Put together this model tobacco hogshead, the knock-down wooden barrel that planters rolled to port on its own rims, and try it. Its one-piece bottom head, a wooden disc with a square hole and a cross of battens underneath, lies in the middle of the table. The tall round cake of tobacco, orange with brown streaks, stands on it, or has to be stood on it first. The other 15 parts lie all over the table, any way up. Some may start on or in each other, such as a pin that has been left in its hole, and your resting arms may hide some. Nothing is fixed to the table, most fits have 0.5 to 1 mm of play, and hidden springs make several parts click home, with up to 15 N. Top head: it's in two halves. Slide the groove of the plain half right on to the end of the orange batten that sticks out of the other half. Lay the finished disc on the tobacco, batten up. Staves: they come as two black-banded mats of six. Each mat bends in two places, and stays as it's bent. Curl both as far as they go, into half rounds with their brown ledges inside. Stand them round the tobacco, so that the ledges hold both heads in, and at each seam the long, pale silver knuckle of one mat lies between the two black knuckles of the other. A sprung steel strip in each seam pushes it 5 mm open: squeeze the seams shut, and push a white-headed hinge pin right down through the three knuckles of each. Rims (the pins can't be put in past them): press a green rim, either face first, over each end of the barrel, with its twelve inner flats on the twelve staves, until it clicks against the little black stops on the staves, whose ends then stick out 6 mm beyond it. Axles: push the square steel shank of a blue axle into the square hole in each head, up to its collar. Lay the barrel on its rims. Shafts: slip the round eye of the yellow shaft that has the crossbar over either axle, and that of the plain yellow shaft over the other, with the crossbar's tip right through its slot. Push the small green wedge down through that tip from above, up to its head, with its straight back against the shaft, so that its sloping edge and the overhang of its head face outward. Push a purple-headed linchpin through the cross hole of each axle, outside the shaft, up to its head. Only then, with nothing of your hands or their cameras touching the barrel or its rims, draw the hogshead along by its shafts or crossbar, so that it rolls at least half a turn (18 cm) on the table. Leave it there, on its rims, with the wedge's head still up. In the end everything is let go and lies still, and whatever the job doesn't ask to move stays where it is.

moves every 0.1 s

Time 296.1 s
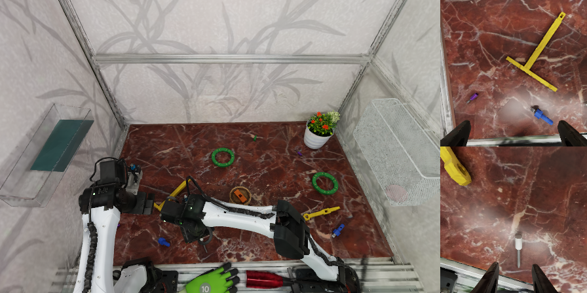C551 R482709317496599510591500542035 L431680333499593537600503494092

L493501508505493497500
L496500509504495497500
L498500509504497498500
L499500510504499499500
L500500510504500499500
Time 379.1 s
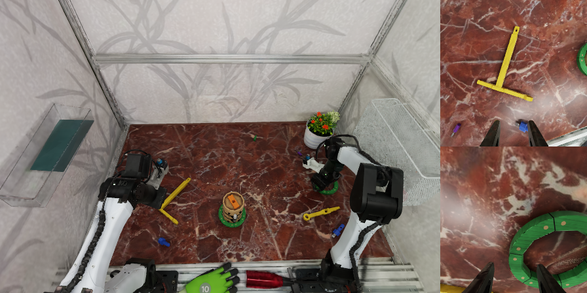C551 R609719368499600500583501555045 L449680341514592538594500466029

R497509503
R497507502
R497504502
R497502502
R497500502
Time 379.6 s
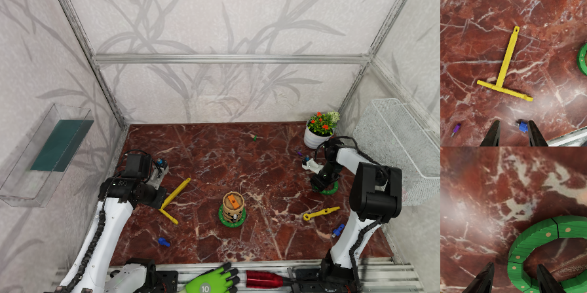C551 R609721369499600500583500555045 L449680341514592538594500466029

R497500501
R497500501500499501495
R497500501500499501495
R497500501500499501490
R498500501500500501490
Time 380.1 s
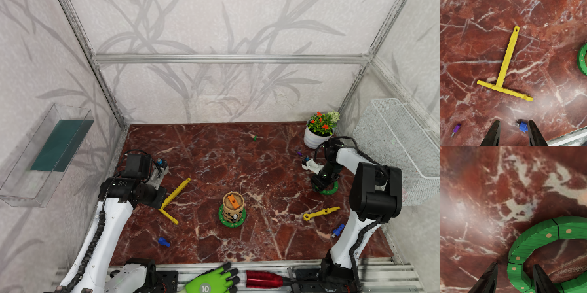C551 R609721369499600500583501556035 L449680341514592538594500466029

R498499501500500501490
R498499501500500501490
R499499501501500500490
R499499501501500500490
R500499501501500500490
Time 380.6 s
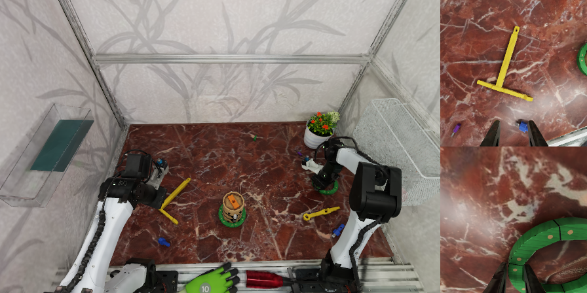C551 R608721369499600500583501556018 L449680341514592538594500466029

R500499500500500500491
R500499500500500500492
R500499501500500500495
R500499501500500500495
R500499501501500500505
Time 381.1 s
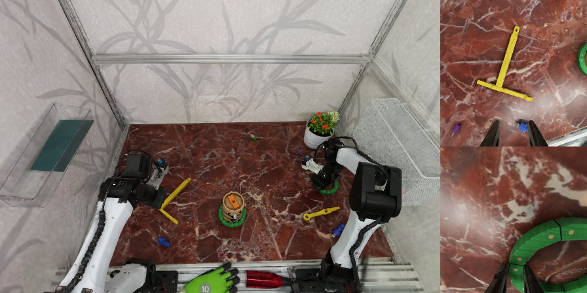C551 R608721369499600500583501556017 L449680341514592538594500466029

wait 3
R498485500
R497471499
R491451498501502500500
R485433497502503499500
R476426492502504499500
R471427485500505500500
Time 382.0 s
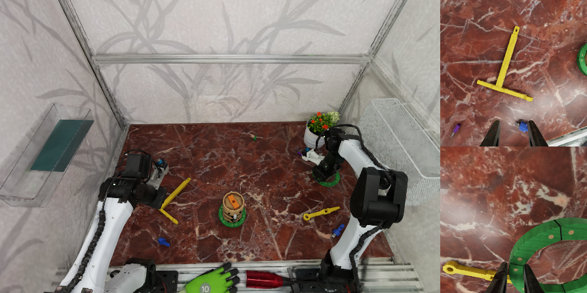C551 R603704370499600504583499556017 L449680341514592538594500466029

R468434479497506500500
R468437477496507500500
R465440475496508500500
R463442474497508500500
R462454472497508500500
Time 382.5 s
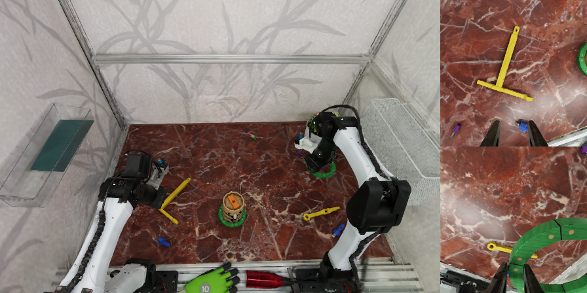C551 R588682366498600503584500554017 L449680341514591538594500466029

R462466473497508500500
R465476474497508500500
R464483478498509500500
R463486480500509500500
R463488482501508500500
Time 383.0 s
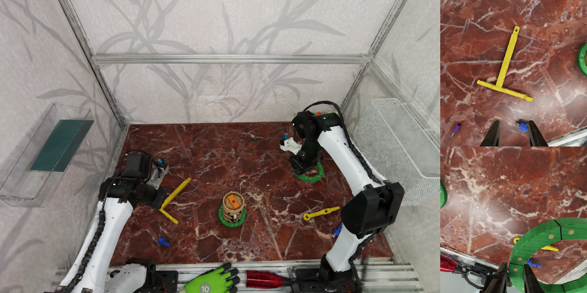C551 R571677359498600499586502551017 L449680341514591538594500466029

R462488483502508500500
R463489484502509500500
R463489485503509500500
R463490487503509500500
R462491487503509500500
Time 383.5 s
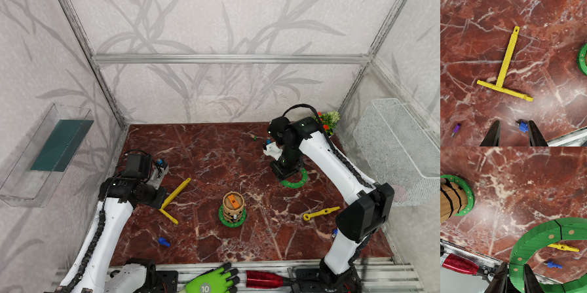C551 R554675352498600500587502549017 L449680341514591538594500466029

R463493489502508500500
R462496489502508500500
R462499490501508500500
R462499490502508501500
R461499491502509501500
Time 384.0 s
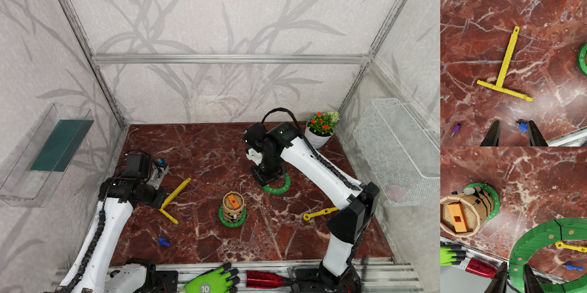C551 R537674346497600502589502546017 L449680341514591538594500466029

R460500491502509501500
R460501491501508501500
R460504491501508500500
R461505491501508500500
R462506491500508500500
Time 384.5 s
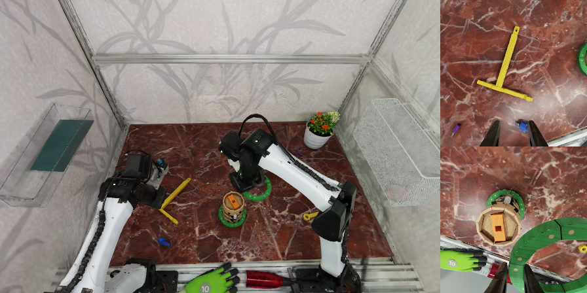C551 R520676341495600502590503543017 L449680341514591538594500466029

R465510491500507500500
R469511492500507499500
R474511494501507499500
R476509497501506500500
R483505499502505500500
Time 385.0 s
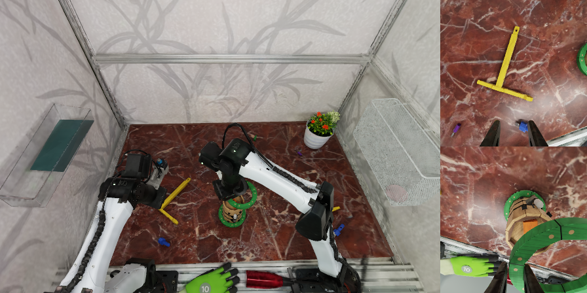C551 R508681337497600501592503539017 L449680341514591538594500466029

R487506501502505500500
R490507502501504499500
R491508502501504499500
R491508503501503499500
R493507502501503499500
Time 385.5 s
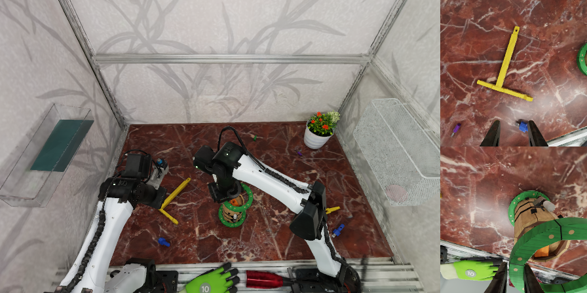C551 R505684336498600499593502537017 L449680341514591538594500466029

R492506502
R492506502
R493504502
R495503502
R497503503
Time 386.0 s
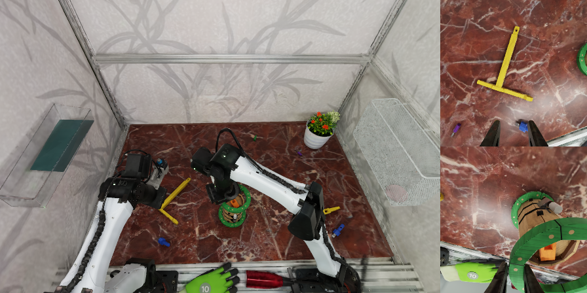C551 R504685336498600500593502536017 L449680341514591538594500466029

R498503503
R498503503
R498503502
R498503502
R499501502
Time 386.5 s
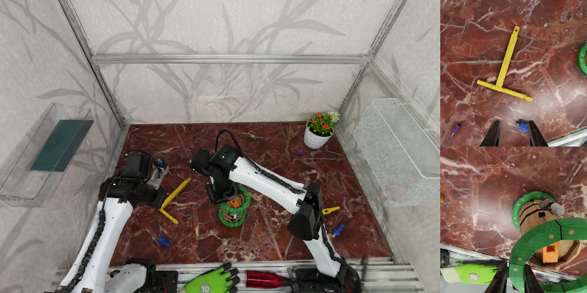C551 R503686336498600500594502535017 L449680341514591538594500466029

hold
hold
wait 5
R500502501
R499505501
R500506501
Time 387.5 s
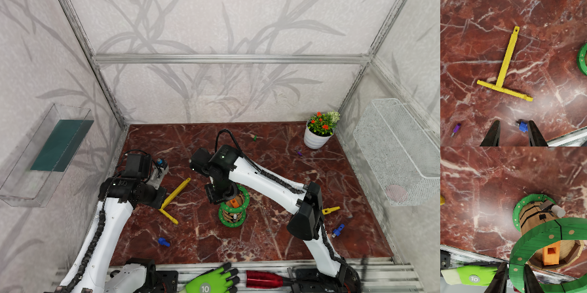C551 R502687337497600501594502535017 L449680341514591538594500466029

R501509500
R502511499
R502510499
R501505499
R502503499
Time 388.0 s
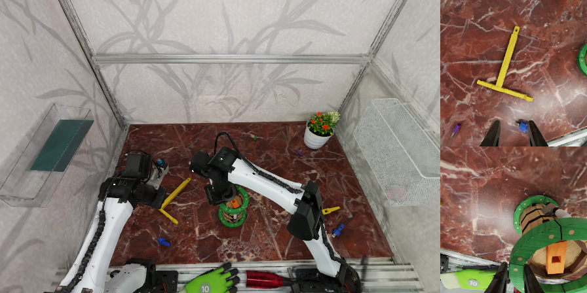C551 R502689337498600501594502535017 L449680341514591538594500466029

R502501499
R503501498
R503501498
R503501498
R503501498
R503500498
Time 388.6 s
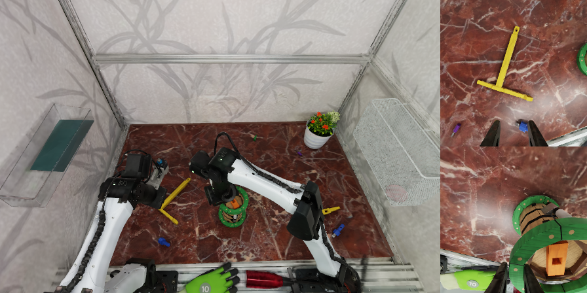C551 R502690337499600500594501535017 L449680341514591538594500466029

R502499499
R501497500
R500495500
R500495500
R500495500
R500495500
R500496500
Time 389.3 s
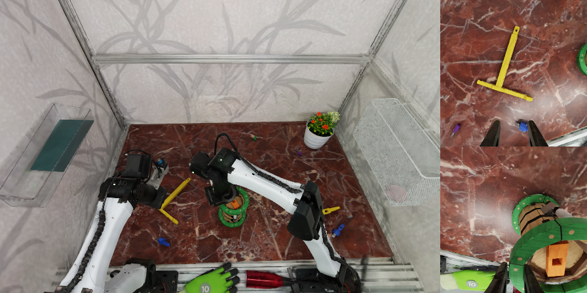C551 R503691337499600500594501535017 L449680341514591538594500466029

R500497500
R500498500
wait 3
R500502500
R499504499
R499507499
R500509499
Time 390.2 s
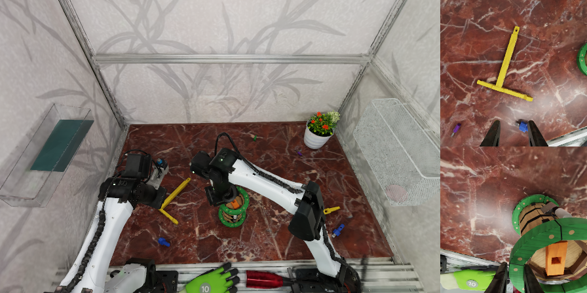C551 R503691337498600500594502535017 L449680341514591538594500466029

R499508499
R499505500
R499503500
R499503499
R499504499
R500503499
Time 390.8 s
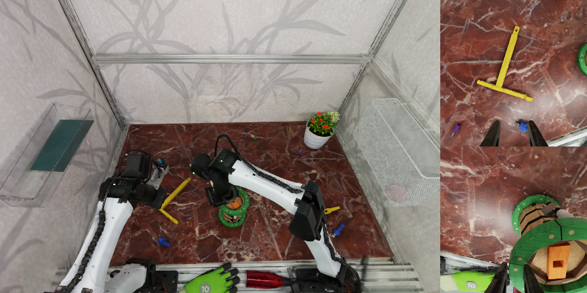C551 R503692337498600500594502535017 L449680341514591538594500466029

R499503500
R499503500
R500502500
R500502500
hold
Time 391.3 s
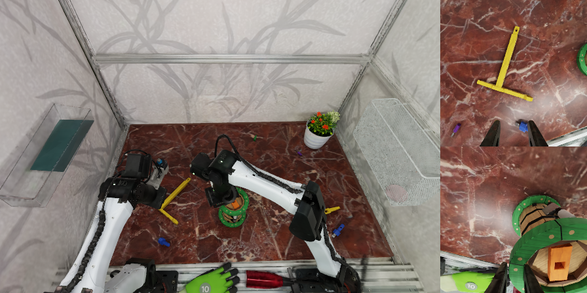C551 R503692336498600500594502535017 L449680341514591538594500466029

hold
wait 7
R500500500500500500514
R500500500500500500514
R500500500500500500510
hold
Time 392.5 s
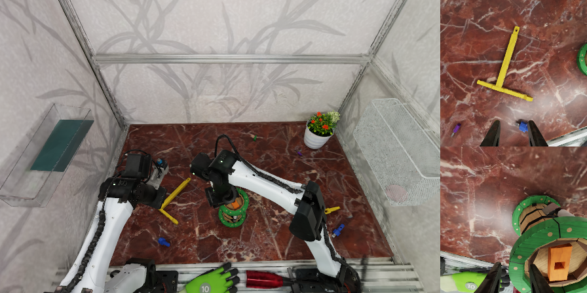C551 R503692337498600501594502535030 L449680341514591538594500466029

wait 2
R500492500
R500484500
R509483504500500500540
R517488506500500499540
R524496507498500497540
R523495507499500498524
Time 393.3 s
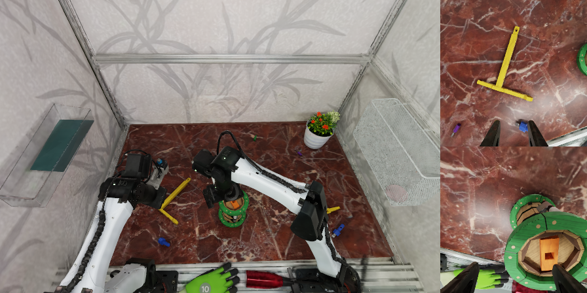C551 R505688338498600501594502534084 L449680341514591538594500466029

R521493508500500499515
R518493505
R515494504
R515495505
R515496505
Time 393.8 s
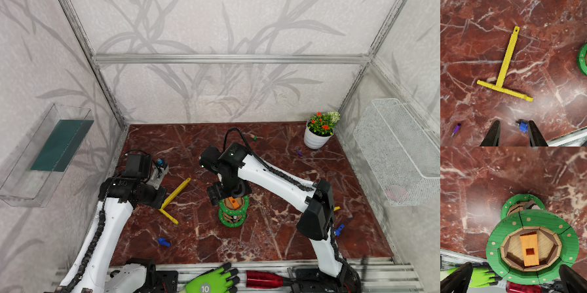C551 R510687339498600501594501533093 L449680341514591538594500466029

R515496506
R514495505
R510496504
R507497503
R505497503
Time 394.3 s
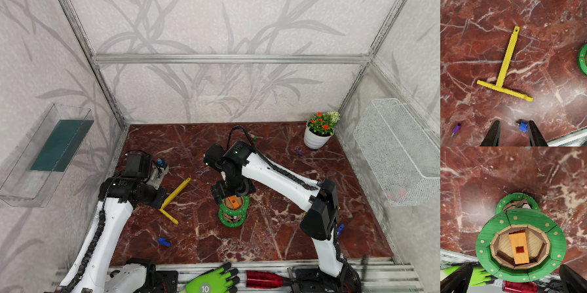C551 R512686340499600501594501534093 L449680341514591538594500466029

R505498503
R505498502
R505498502
R504498502
R502498502
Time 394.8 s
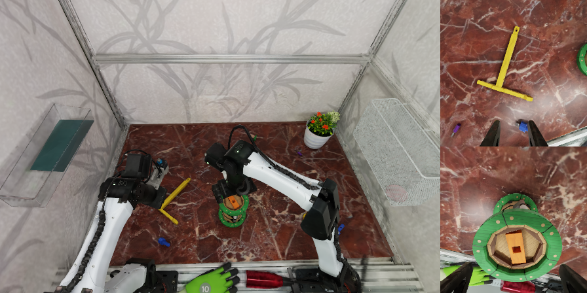C551 R513686341499600501594501534093 L449680341514591538594500466029

hold
hold
hold
hold
R500501500499508500500
R500502500499515500500
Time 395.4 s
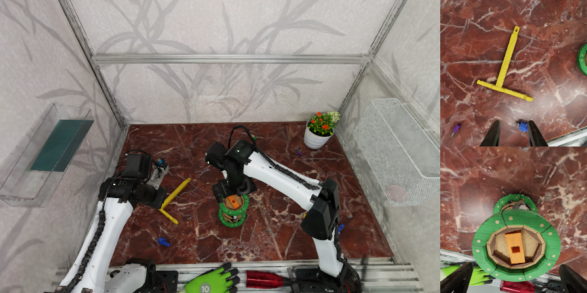C551 R514686341499600501594501533093 L449680341514591538594500466029

R500504500499522500500
R500505500499526500500
R500509500499520500500
R499512500500514500500
R499517500499508500500
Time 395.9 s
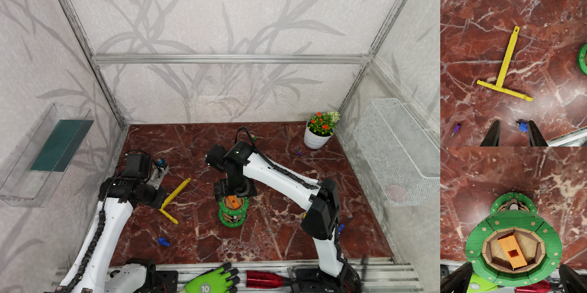C551 R515689340500600500599500514093 L449680341514591538594500466029

R499519500499505499500
R500522500498504498500
R502525499497503497500
R503532497496503495500
R504538496494503492500
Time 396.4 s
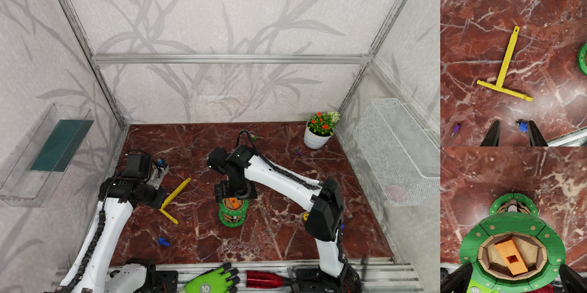C551 R515692340499600500599501512093 L449680341514591538594500466029

R506543495492503490500
R506542495492503490500
R500500500500500500500
R500500500
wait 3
R506488498500503500500
R511475496501505500500
R525474492502509501500
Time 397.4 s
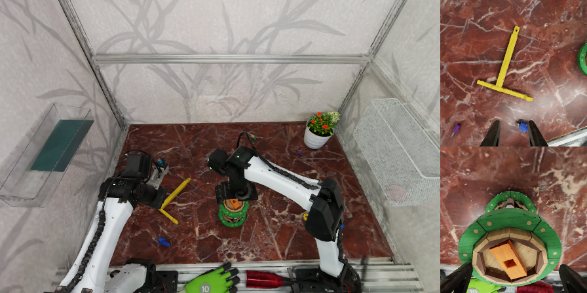C551 R516691339500600499599500511093 L449680341514591538594500466029

R536477489504512502500
R545486486504514502500
R543497487504515502500
R537506491504515502500
R535511493505515502500
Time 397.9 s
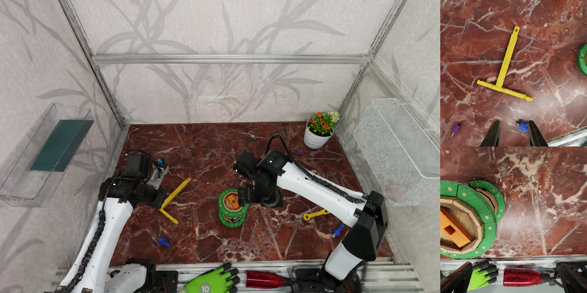C551 R536686332499600503600502496093 L449680341514591538594500466029

R521508498504512502500
R522507498505512503500
R524507498505512503500
R535511493505514502500
R524506497504511502500
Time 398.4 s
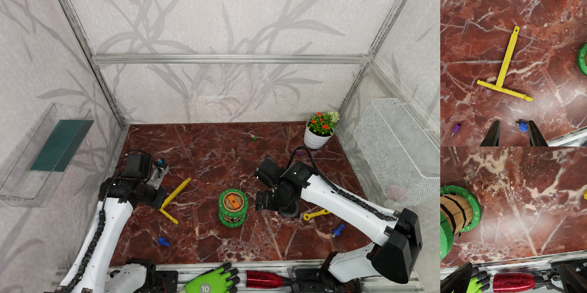C551 R549689328497600508598505482093 L449680341514591538594500466029

R524506497504511502495
R526508497504511502495
R536511493504513502490
R525507496503510501490
R524506496504510502490
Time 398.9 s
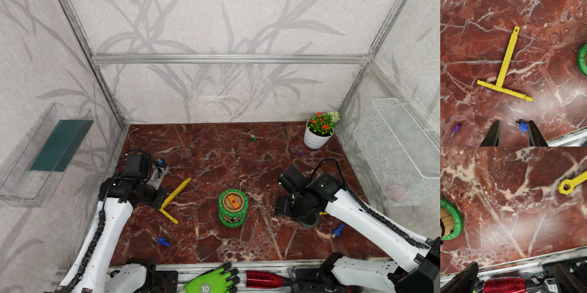C551 R561690324495599514595509470079 L449680341514591538594500466029

R527509496503511501490
R537512491503513501490
R526507495502509501490
R525509495502508500490
R528514494501508500490
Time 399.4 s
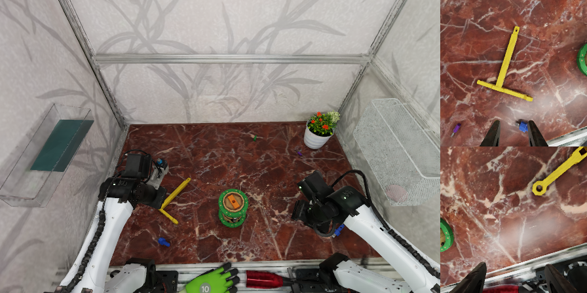C551 R574693321495598519589513456060 L449680341514591538594500466029

R536520490501510500490
R524512494502506501493
R520513496502504502500
R522517497501504502500
R530524494500507503500
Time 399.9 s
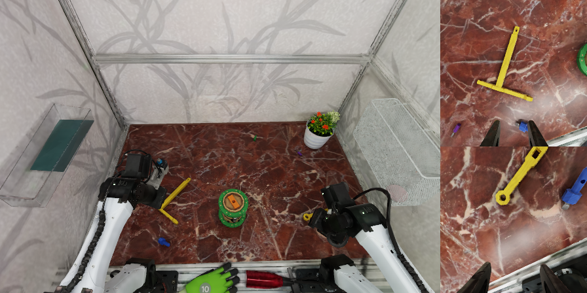C551 R588699316498597523580515442052 L449680341514591538594500466029

R519517498501503503500
R519513503503501503500
R523512506505501503500
R531514506505504504500
R522510507505500503500
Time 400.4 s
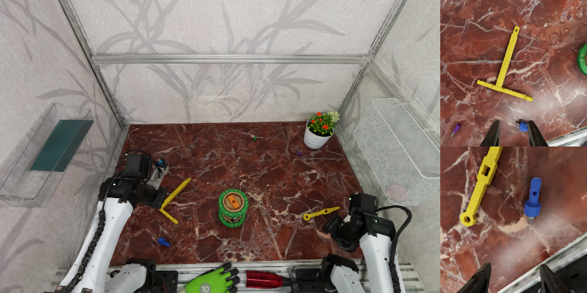C551 R601706313502597525569517430052 L449680341514591538594500466029

R517507511505495503500
R514505513505493502500
R516506512504495502500
R513505511504495502500
R511504511504495502500
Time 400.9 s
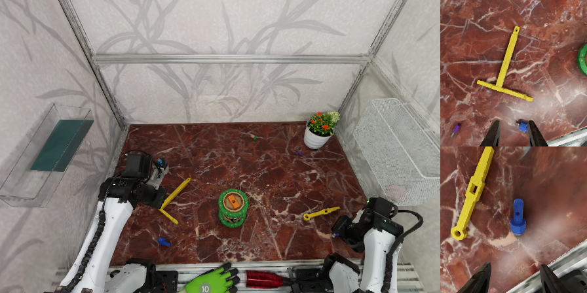C551 R609707314502596527569518430052 L449680341514591538594500466029

R509503511503495502500
R507503510503496502500
R507503510503497502500
R508502510504498502500
R508502510504498502500
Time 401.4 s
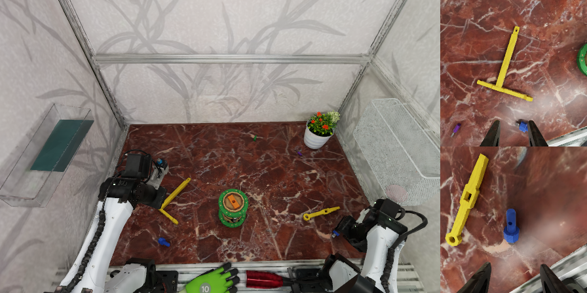C551 R612709314501596527570518431052 L449680341514591538594500466029

R505501510504498503500
R502500510503498503500
R500500510503498502500
R499499509503498502500
R499499509503498502500
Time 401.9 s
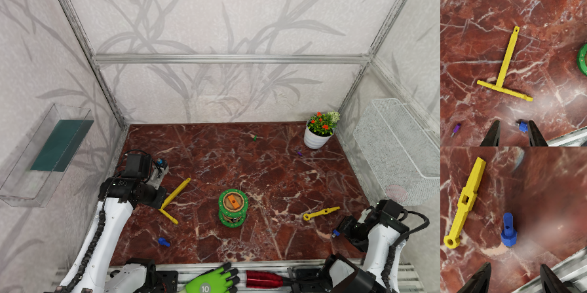C551 R613709315501596527570519431052 L449680341514591538594500466029

R499499509503499502500
R500499508503499502500
R500499506
R500498504
R500498502
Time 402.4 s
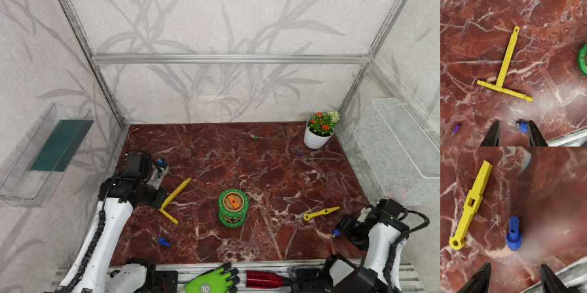C551 R613709316499595530570522433052 L449680341514591538594500466029

hold
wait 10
R499509503500499501500
R498517505500499502500
R498522506500499503500
R495525505500499504500
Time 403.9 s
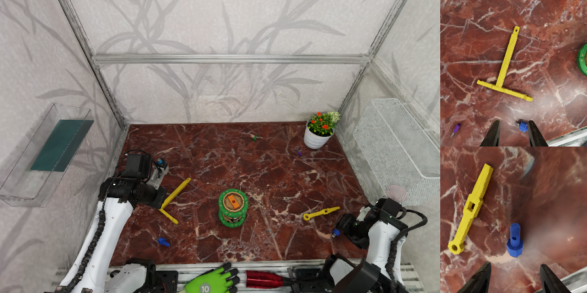C551 R613712318497595530571523433052 L449680341514591538594500466029

R495520503500499503500
R496516504
R496515503
R495516502501500502500
R494517500500501503500
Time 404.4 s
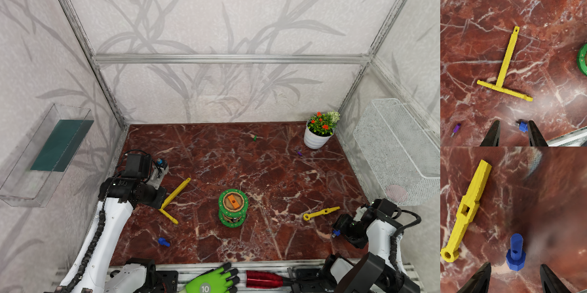C551 R613716320496595530572524435052 L449680341514591538594500466029

R494516500500501503500
R494516501499501503500
R494514500
R494511499
R495509497
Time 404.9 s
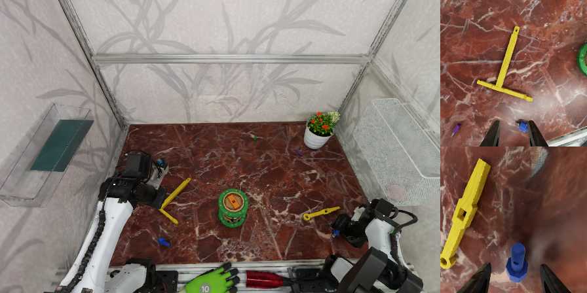C551 R613719321495595531572524435052 L449680341514591538594500466029

R494509496
R494509496499502502500
R493509495499502503460
R494507496499501502460
R497503499500501501467
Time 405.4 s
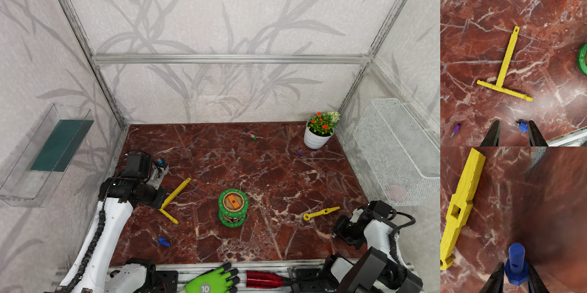C551 R612720320494595530571525434023 L449680341514591538594500466029

R498501499500500500478
R499501499500500500478
R499502499500500501478
R499502499
R499502498
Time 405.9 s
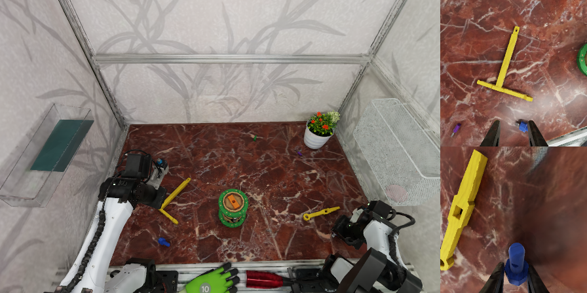C551 R612720321494595531571526434023 L449680341514591538594500466029

R499502498
R499502498
R499501498
R499501498
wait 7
R487496499 L503507493499496506500
R475491498 L507514486499492511500
R463486497498496500490 L509519481498488516500
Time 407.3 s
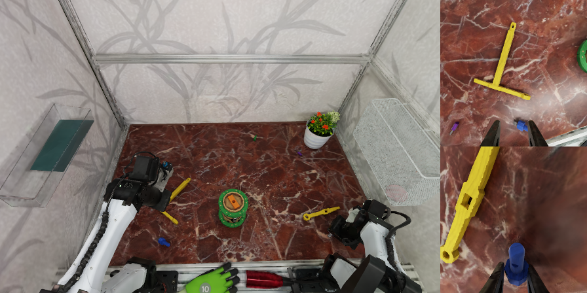C551 R606720320491595531573527438023 L453682338509593536593504464029

R462481496498495499490 L502519480500482518500
R474483497498497498490 L494514487501481515500
R475482495499495498490 L490516485501479517500
R474479495500491497490 L490518483500478519500
R482481499501493497490 L491516485499483517500
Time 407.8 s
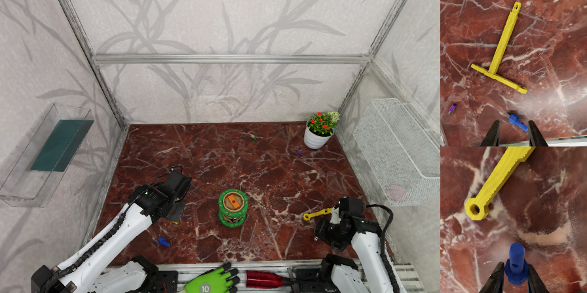C551 R591716317485595526584526452023 L458688332489593535595521476029

R482478497502492496490 L490517484500481518500
R480475495503491496490 L488516482501479520500
R483476498505491496490 L489513484501484518500
R483484495505491497490 L488514482501483520500
R493489499504498497490 L484506488502486515500
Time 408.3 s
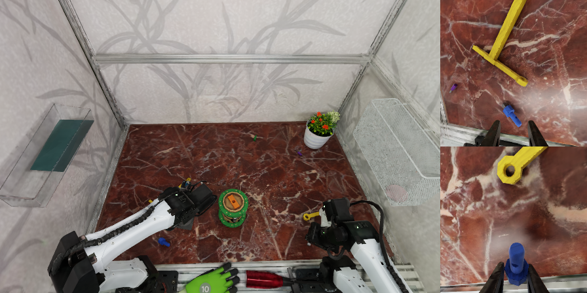C551 R582713312482596522591524467023 L460694326469590530593535490029

R496490503505499498490 L485503491502490513500
R502491506504504498490 L484498495502493509500
R504491508505504498490 L484496497502496508500
R504491509505503498490 L484497497501498508500
R504491509505503498490 L485497498501499508500
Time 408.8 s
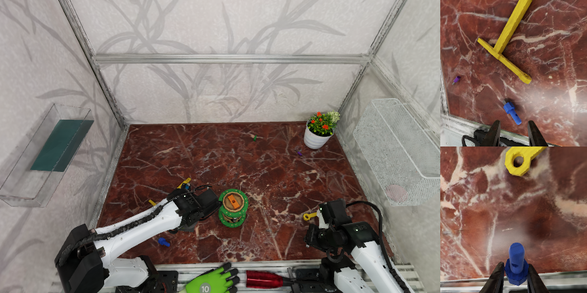C551 R581713311483596522592524468023 L459695325463588530592540497029

R503491509505502499490 L487498497500499507500
R501491508504502499490 L491499498500500505500
R500492507504501500490 L494500498499500503500
R500495505 L497501499
R500498503
